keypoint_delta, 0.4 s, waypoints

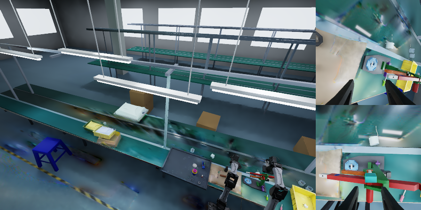R 1180 1493 969, 14 93 34, 93 -1 -37, 40. L 939 1561 1060, 59 77 23, 80 -60 -5, 54. Camera 1754, 0 54 84, 100 0 0

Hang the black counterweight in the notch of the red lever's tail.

R500501500496500502504500499 L489508538427574484391517483
